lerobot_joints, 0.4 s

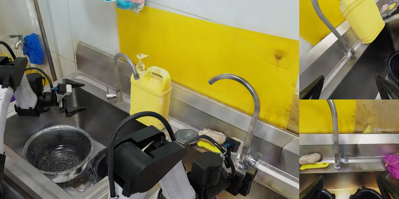R joints -9 106 36 61 -6 -2, 472 -284 130, 99 -4 -15, -4 -100 1, 89. L joints 37 140 68 61 73 46, 481 389 58, 80 -59 -5, -50 -62 -60, 89. Camera -285 -614 874, 63 54 -56, 66 -76 0
{"right_j1.pos": -8.5, "right_j2.pos": 106.2, "right_j3.pos": 36.4, "right_j4.pos": 60.6, "right_j5.pos": -5.6, "right_j6.pos": -1.9, "right_grip.pos": 97, "left_j1.pos": 37.2, "left_j2.pos": 140.1, "left_j3.pos": 68.5, "left_j4.pos": 61.4, "left_j5.pos": 73.4, "left_j6.pos": 46.5, "left_grip.pos": 97}

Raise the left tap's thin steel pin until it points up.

{"right_j1.pos": -9.1, "right_j2.pos": 106.1, "right_j3.pos": 34.6, "right_j4.pos": 59.4, "right_j5.pos": -8.3, "right_j6.pos": -1.6, "right_grip.pos": 98, "left_j1.pos": 38.0, "left_j2.pos": 138.1, "left_j3.pos": 67.8, "left_j4.pos": 60.7, "left_j5.pos": 72.7, "left_j6.pos": 40.3, "left_grip.pos": 98}
